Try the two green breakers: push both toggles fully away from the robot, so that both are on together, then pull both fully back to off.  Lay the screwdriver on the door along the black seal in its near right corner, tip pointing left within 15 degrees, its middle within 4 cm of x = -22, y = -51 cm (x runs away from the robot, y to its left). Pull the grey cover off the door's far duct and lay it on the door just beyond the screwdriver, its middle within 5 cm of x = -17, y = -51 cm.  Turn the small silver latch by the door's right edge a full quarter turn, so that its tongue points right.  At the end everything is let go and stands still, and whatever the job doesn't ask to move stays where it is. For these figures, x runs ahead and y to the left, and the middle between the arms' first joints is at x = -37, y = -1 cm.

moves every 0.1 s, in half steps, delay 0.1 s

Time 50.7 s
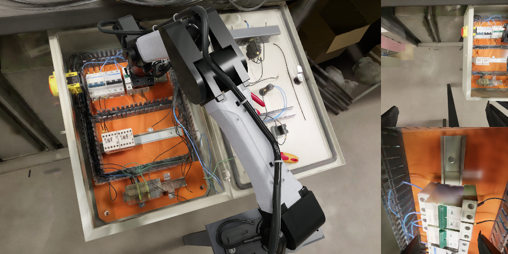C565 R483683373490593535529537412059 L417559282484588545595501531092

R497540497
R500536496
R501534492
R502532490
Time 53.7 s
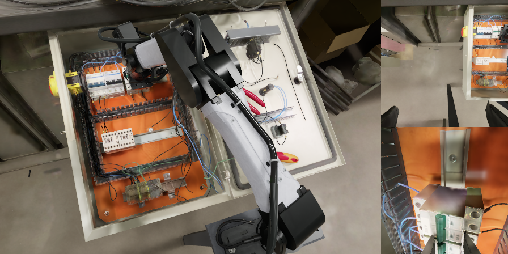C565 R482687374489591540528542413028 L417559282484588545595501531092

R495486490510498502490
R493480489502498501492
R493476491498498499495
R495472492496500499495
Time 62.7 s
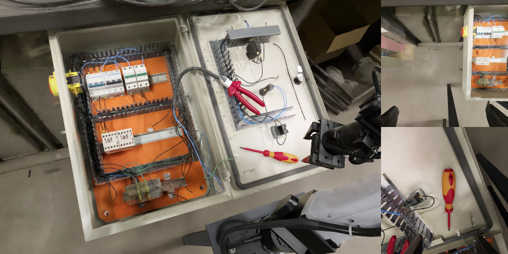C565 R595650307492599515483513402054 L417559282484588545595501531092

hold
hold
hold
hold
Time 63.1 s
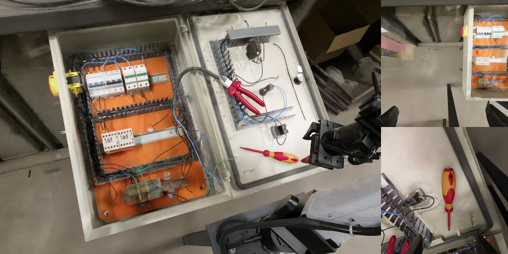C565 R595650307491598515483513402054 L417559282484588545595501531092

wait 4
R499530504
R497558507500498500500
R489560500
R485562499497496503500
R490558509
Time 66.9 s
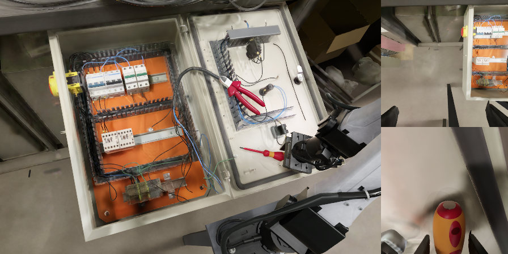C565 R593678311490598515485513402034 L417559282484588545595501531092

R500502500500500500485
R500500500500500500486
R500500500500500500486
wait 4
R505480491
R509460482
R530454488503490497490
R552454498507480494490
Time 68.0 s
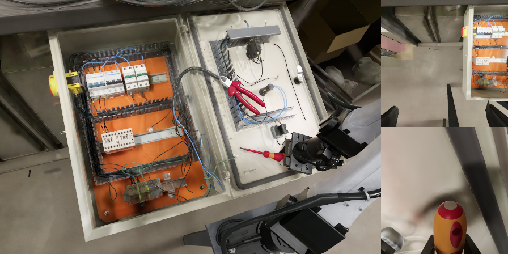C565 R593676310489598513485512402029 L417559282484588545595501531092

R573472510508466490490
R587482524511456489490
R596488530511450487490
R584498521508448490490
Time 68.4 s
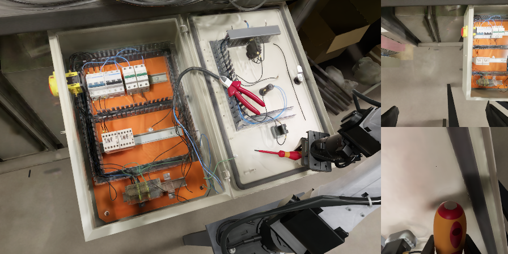C565 R605672312491598515497515401029 L417559282484588545595501531092

R549504506504458495490
R539504504503462497490
R537504503503464499490
R540504507503468497490
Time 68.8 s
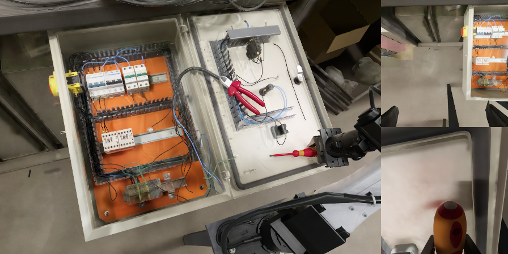C565 R614673314491598515517516403029 L417559282484588545595501531092

R533502504505474498490
R519508501503480499490
R509514499502488501490
R505516498501492503490
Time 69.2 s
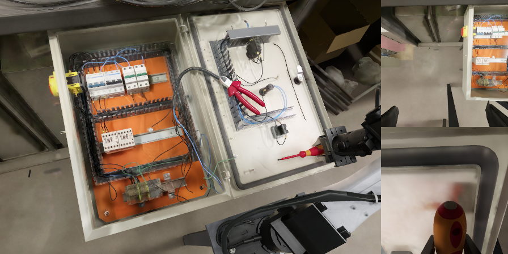C565 R619675316491598515528517405029 L417559282484588545595501531092

R503514497501494503490
R508512501
R509512504
R511510504
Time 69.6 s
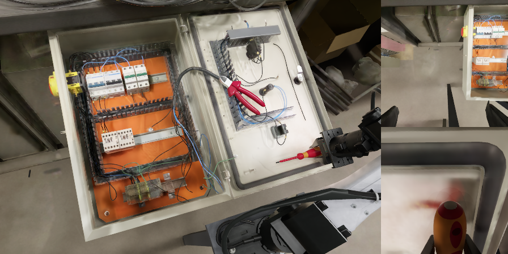C565 R619677316490598514530517406029 L417559282484588545595501531092

R510506502
R508500501
R508498501
R508498501
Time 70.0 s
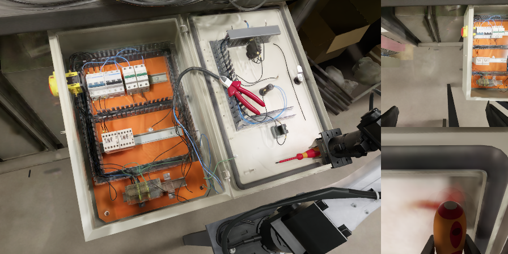C565 R619679316490598514530516406029 L417559282484588545595501531092

R508498501
R506498500
hold
hold
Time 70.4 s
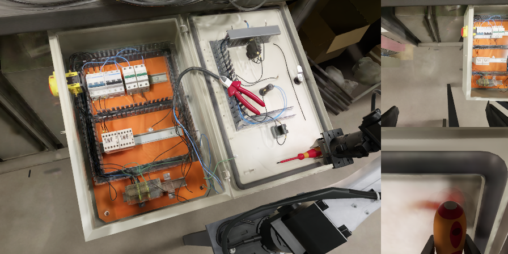C565 R620679316490598515530518406029 L417559282484588545595501531092

hold
hold
R500506500
R499512502
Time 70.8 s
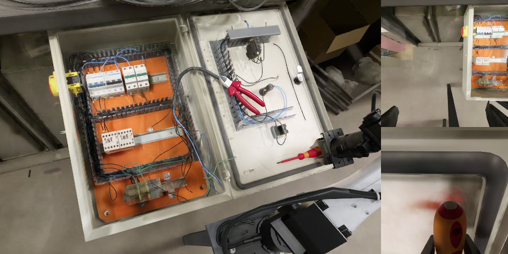C565 R620679316490598516531518407029 L417559282484588545595501531092

R497512501498498499490
R496512500
R497514503
R500500500500500500490
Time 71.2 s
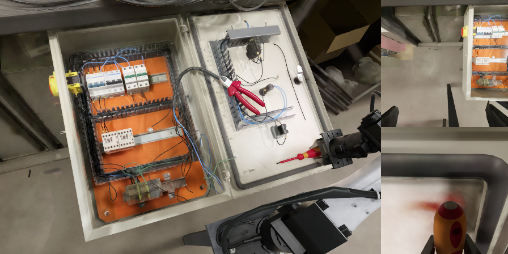C565 R620680316490598516531518407029 L417559282484588545595501531092

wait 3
R500500500500500500514
R500498500500500500506
R500498500500500500511
R500496500500500500506
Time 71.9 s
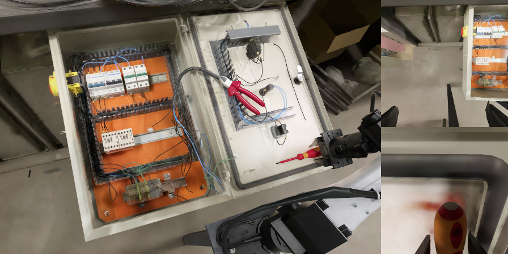C565 R620680316490598516531518407038 L417559282484588545595501531092

R500490500500500500505
R500484500
R499470502
R501456503
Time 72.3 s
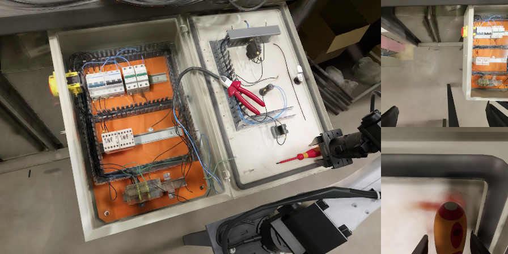C565 R620680316489598516531518407043 L417559282484588545595501531092

R507428505
R514406509504500495500
R514378518505500493500
R510362523505500493500
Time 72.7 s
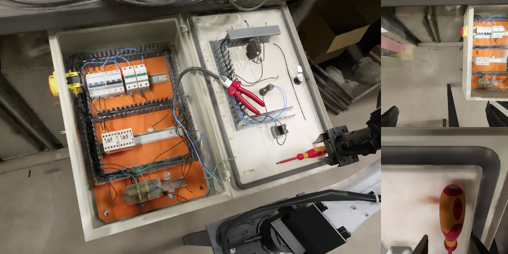C565 R620671316487598514531517406043 L417559282484588545595501531092

R499368547505500491500
R493382570509502486500
R473416582509504486500
R461444580507508488500
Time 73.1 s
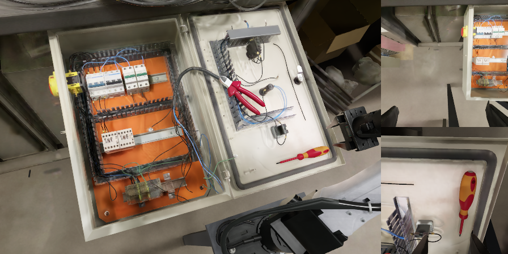C565 R619654323490598517533519408043 L417559282484588545595501531092

R459458574504510489500
R461464575505512487500
R470462580508512484500
R471460583509514482500
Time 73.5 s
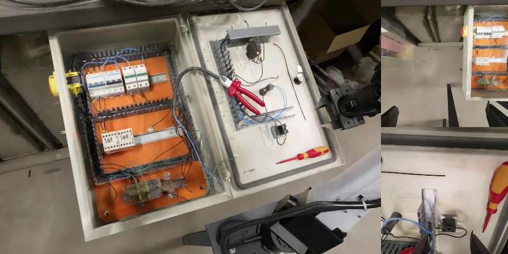C565 R610651334492598518534520408043 L417559282484588545595501531092

R482462564508514486500
R480466563508514486505
R476468568508512484505
R471470577508512484500
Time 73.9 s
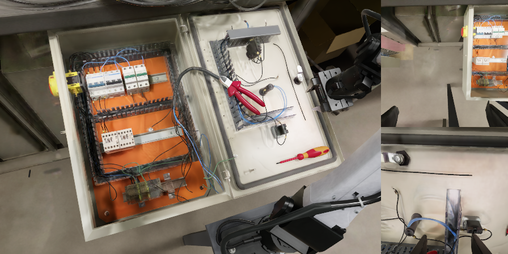C565 R604648345497598522533522408046 L417559282484588545595501531092

R475476561505510487500
R476484557502512488500
R472492558500512487500
R466494566501512485500
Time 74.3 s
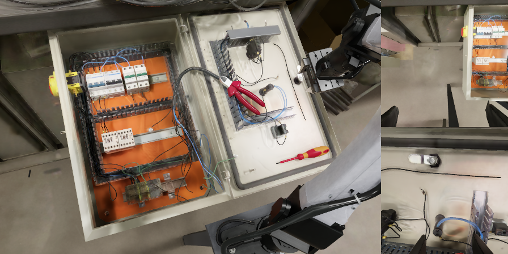C565 R599644357503596527533524409047 L417559282484588545595501531092

R470496551500510489500
R473494550500512487500
R471494553500512487500
R466494562501512485500
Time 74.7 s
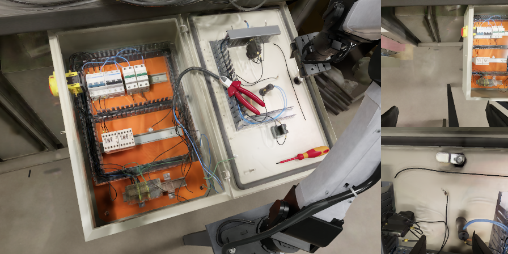C565 R593643368508595530533526409047 L417559282484588545595501531092

R470496546500510489500
R472496547500512489500
R471496553500512487500
R471496566504514484500
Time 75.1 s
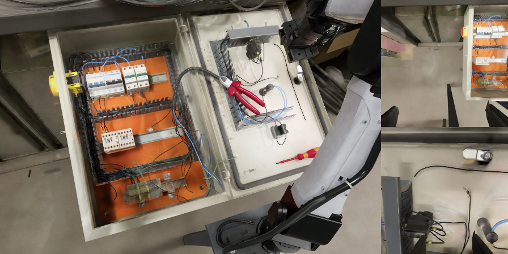C565 R587642379512594532533526409047 L417559282484588545595501531092

R464500568500510487500
R469504561499510491500
R480506554499510491500
R489506534498510493500
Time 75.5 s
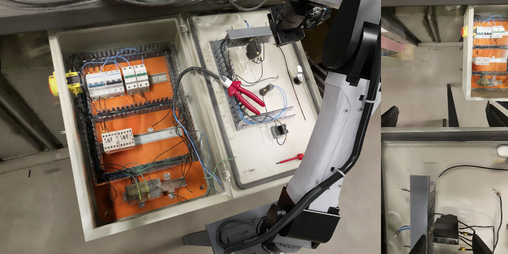C565 R581642391516593533533527410047 L417559282484588545595501531092

R491506529498508493500
R491506524498506493500
R491506524498506495500
R489508517498506495500
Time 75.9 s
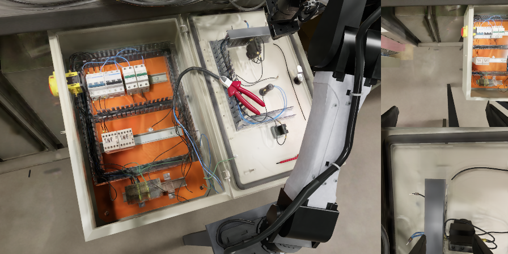C565 R579642397517593534532527409047 L417559282484588545595501531092

R492508516498506495500
R491506512498506495500
R491506512498504495500
R492506510496504494500
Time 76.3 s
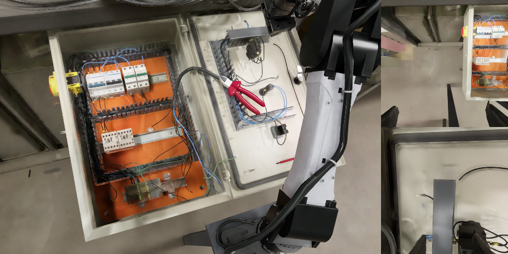C565 R578643401517593534531527409047 L417559282484588545595501531092

R493508508496504494500
R494506504498504495500
R496506499498506495500
R498504495498506495500
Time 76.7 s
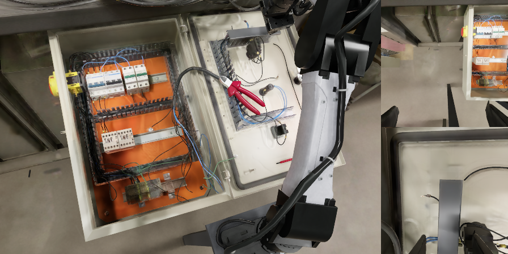C565 R578644403517593534532527409047 L417559282484588545595501531092

R498504495496504494500
R496506494496504494500
R498504495498504495500
R498506495498504495500
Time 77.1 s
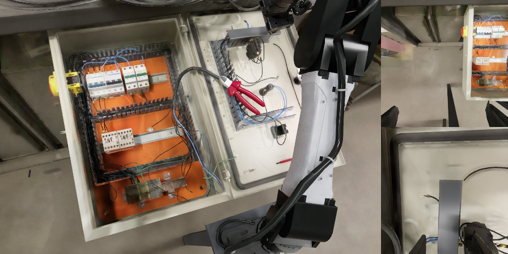C565 R578643403518593533531527409047 L417559282484588545595501531092

R500504496
R501504496
R501504496
hold
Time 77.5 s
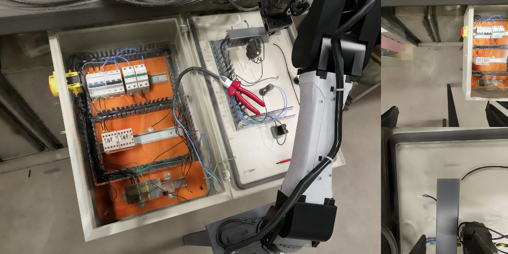C565 R577644402520593532530525408047 L417559282484588545595501531092

hold
hold
R502512507
R504524512
R504526512
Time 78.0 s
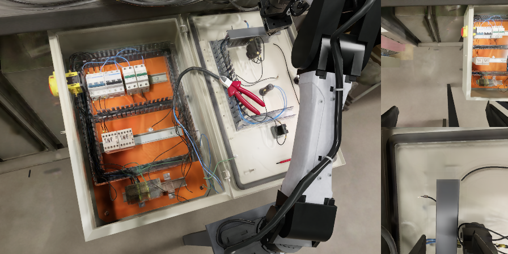C565 R577645402521592532530525408047 L417559282484588545595501531092

R505526508
R507518511
R508512514
R506510513
